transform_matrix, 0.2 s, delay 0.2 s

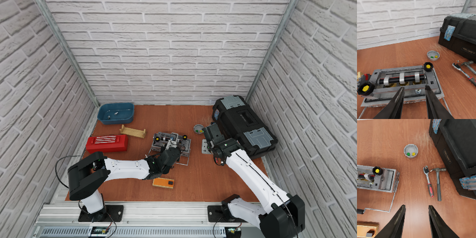R 277 -223 187, 56 -3 -83, -7 -100 -1, 41. L 311 -42 145, 89 -25 -38, -29 -95 -6, 31. Camera -123 -59 886, 64 0 -77, 0 -100 1
right matrix: 0.823 -0.068 0.563 0.277 -0.060 -0.998 -0.032 -0.223 0.564 -0.007 -0.826 0.187; gripper: 0.041
left matrix: 0.350 -0.294 0.889 0.311 -0.163 -0.954 -0.252 -0.042 0.922 -0.057 -0.382 0.145; gripper: 0.031

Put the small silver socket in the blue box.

right matrix: 0.817 -0.093 0.568 0.278 -0.076 -0.996 -0.053 -0.228 0.571 0.000 -0.821 0.188
left matrix: 0.314 -0.192 0.930 0.296 -0.014 -0.980 -0.197 -0.049 0.949 0.049 -0.311 0.122; gripper: 0.026
